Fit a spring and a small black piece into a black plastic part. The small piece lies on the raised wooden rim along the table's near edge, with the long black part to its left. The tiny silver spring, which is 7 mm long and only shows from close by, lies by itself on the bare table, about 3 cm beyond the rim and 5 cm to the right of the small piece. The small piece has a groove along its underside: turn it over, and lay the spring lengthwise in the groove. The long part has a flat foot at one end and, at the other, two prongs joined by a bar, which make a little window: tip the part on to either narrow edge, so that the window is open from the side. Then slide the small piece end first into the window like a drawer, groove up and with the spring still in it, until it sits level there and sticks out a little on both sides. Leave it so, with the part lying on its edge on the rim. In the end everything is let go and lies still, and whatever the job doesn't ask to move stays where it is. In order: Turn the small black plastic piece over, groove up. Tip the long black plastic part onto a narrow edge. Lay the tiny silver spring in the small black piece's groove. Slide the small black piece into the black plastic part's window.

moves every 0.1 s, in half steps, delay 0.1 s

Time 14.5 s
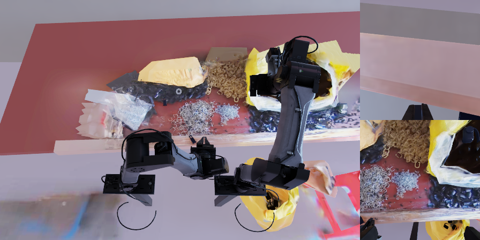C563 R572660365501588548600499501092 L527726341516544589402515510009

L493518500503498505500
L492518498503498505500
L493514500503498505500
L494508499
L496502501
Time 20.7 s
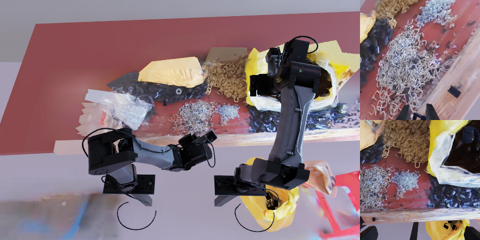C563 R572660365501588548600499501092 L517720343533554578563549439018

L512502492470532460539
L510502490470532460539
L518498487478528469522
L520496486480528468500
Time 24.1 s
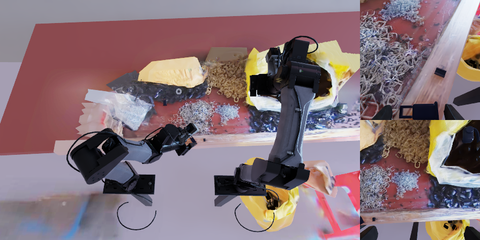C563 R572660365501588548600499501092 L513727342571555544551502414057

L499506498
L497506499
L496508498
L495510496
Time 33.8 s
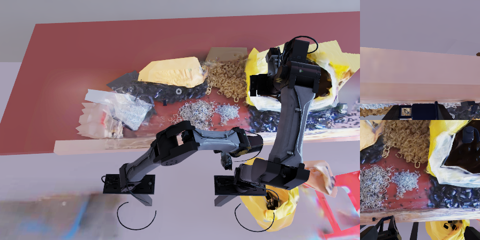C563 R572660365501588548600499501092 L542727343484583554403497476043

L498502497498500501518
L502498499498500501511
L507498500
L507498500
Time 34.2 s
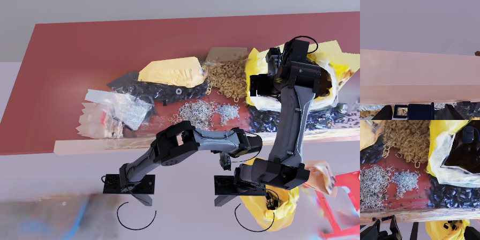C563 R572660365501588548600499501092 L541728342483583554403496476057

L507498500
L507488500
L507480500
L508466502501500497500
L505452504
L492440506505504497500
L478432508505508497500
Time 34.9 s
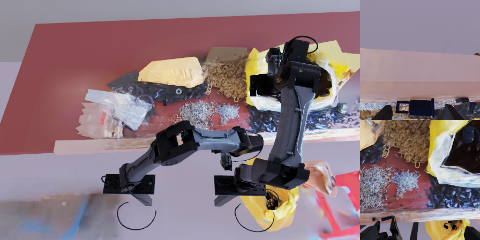C563 R572660365501588548600499501092 L541726342483584551403495476057

L461424507507514495500
L450418508505518494500
L466432511506514491500
L494450516508510487500
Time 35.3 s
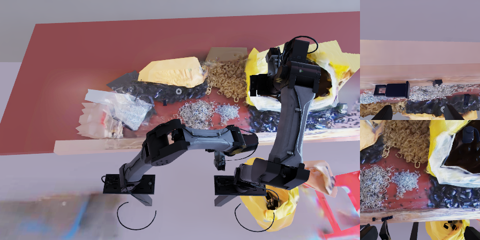C563 R572660365501588548600499501092 L532719341483584551402491482057

L513468515508506487500
L514476513508504490500
L514474513509502489500
L514474513508502487500
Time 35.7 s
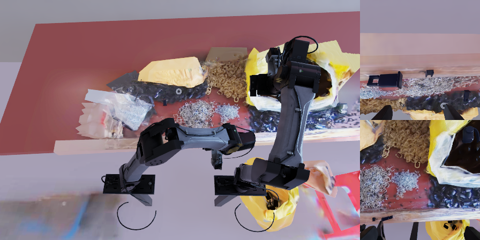C563 R572660365501588548600499501092 L533718341485584552402492484057

L511474512508502490500
L508476512507500493500
L504482509507500495500
L501492509
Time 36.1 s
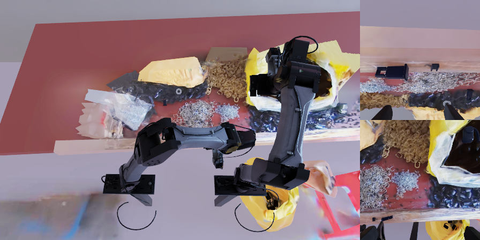C563 R572660365501588548600499501092 L534716342489584553401496485057

L502494506
L501496504
hold
hold
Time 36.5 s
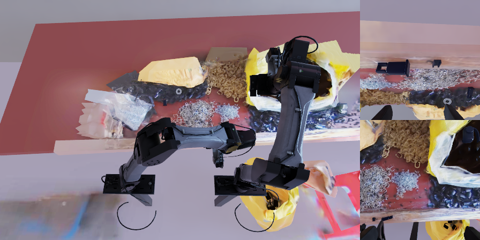C563 R572660365501588548600499501092 L534715342489583555401497485057

hold
hold
L476486500495494493500
L450476498489488488500
L427466497485484481500
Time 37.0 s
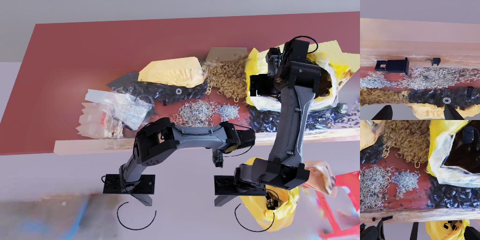C563 R572660365501588548600499501092 L531713343490583555401499483057

L422466493480480478500
L438478487479484480500
L439490482475482478500
L431498477471480479500
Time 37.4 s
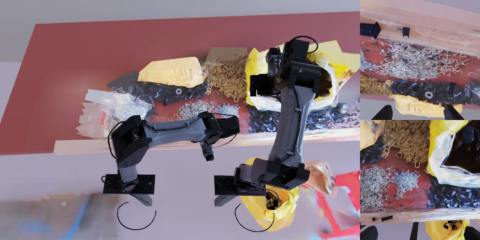C563 R572660365501588548600499501092 L518705345495587550404509474057

L437502476471482479500
L436502474470478474500
L434508468467476470500
L452516470470482477500
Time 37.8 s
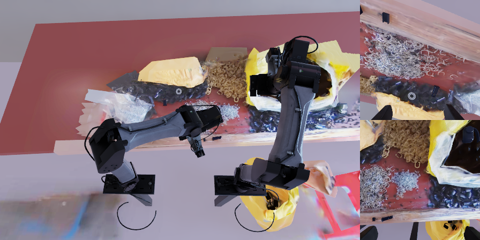C563 R572660365501588548600499501092 L505702344500591541409517463057

L457516469469480473500
L456518467467478470500
L439524464463474465500
L436516467464472462500
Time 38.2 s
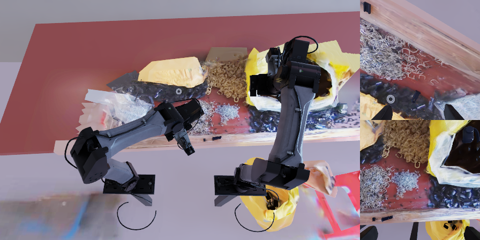C563 R572660365501588548600499501092 L493702343507594532417523449057

R488526496494510502460 L451516464463474460500
R475550495487520506460 L459520462462478459500
R463574492482530510460 L475524464460482460500
R465576492484540509462 L488526465462486459500
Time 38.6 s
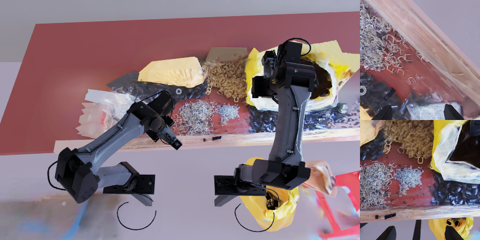C563 R568668364499591541600502498044 L480703342519595525435531431057

R481552496491538504471 L506520467467494467500
R484550499492542503490 L512522468469494466500
R483554500492544503500 L515520473469490463500
R482552498492538503500 L515520475472490466500
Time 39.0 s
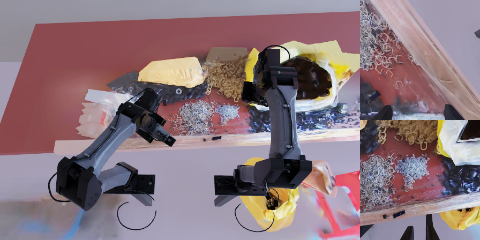C563 R563678363502595532598504482016 L476706341529594516445530422057

R479558498491540504500 L520518479472488463500
R477564499489542505500 L525518480473488461500
R480560499488536504500 L525518483475488464500
R477568499485538503500 L530518487475486461500
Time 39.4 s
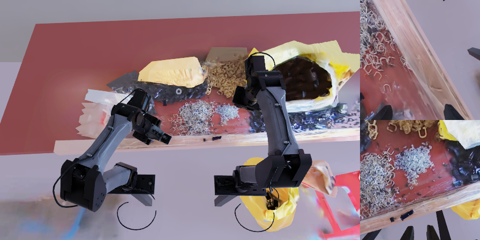C563 R558687361502597525594506467016 L474709339538592510457527414057

R476574500485542503500 L533518492473484458500
R479566498485536503500 L531518493475486461500
R479570498485538503500 L534518493473484461500
R477574499485538503500 L537518494473482458500
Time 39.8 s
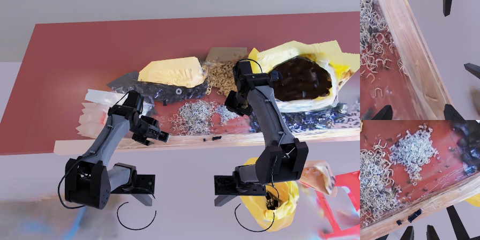C563 R554696361503598517588506453016 L475712339548588507467526409057

R477572494485534503500 L534516496474482462500
R475580493483534504500 L534516496473478461500
R475576495486532505500 L535512498474478459500
R474576494486530505500 L533514494474478459500
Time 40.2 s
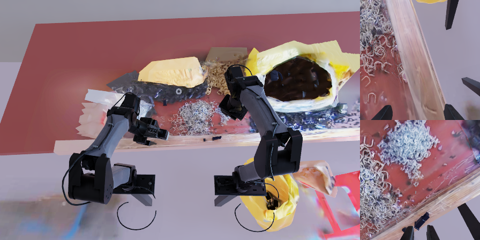C563 R550707361503599510580503440016 L475716339557582506479522405057

R479554495489522505500 L531506496479484466500
R483546497491518504500 L532504497479486466500
R485542496492514503500 L530504498478484464500
R486548490490512502500 L528508495475482464500
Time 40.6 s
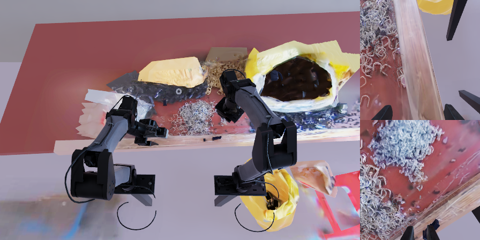C563 R548714362502600508575504434016 L476718340564577506488518402057

R488546486490510502500 L527506493476484465500
R491536487490510502500 L528500495481488469500
R491530487491508501500 L527500496481488469500
R491530487491508501500 L527502496480486470500
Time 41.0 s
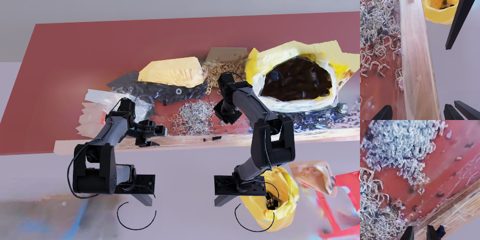C563 R547718363501600506572504431016 L477720340569572507496514401057

R491532484490506502500 L525504495477484467500
R491534484488506501500 L525504495477484467500
R493532483488506501500 L525502495477486467500
R493526483490506500500 L524496496482490471500
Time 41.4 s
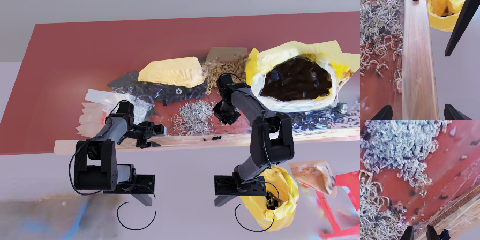C563 R546721363500600505571503429016 L477723340573568508503508400057

R495520482490504500500 L524492496485492474500
R497518482490504500500 L523490494487496477500
R497516482490504500500 L522492492486496480500
R497516482490502500500 L520492491486496480500
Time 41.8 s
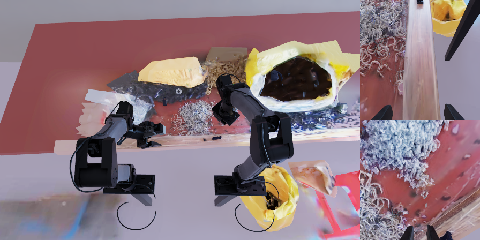C563 R546721363500600505570504429016 L478722340574566508504508400057

R499516481490502500500 L520492491486496480500
R499514481490502500500 L519492492489498484500
R500508486493502500500 L515492494493500486500
R499502491 L510492498496500491500
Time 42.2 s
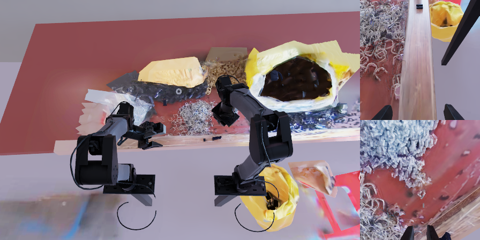C563 R546723362500600502569502428016 L479722339578562506506503400057

R500502493 L506494498498500494500
R502502492 L503496498
R503500493
R503500493
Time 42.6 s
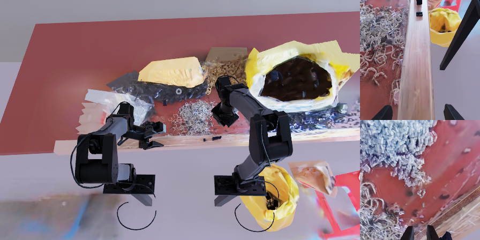C563 R545724361500600502569501428016 L480722339580560506506501400057

R502500496
R502500496
hold
hold
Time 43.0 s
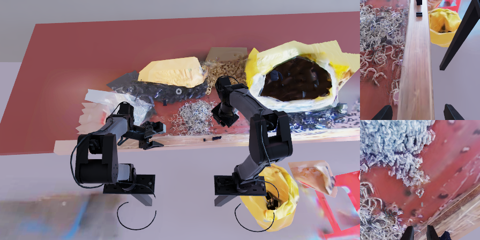C563 R546724361500600501569501428016 L480722339580560506506501400057

hold
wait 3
R499506503
R499512503
R499520503
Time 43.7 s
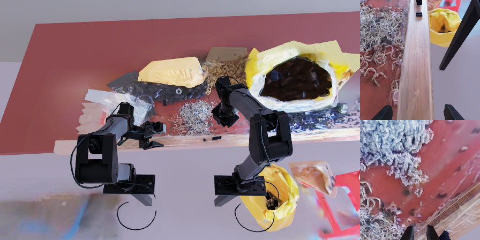C563 R546724360500600500569500428016 L480722339580560506506501400057

R499524506
R496526512
R494524516506502501500
R494518519508502502500
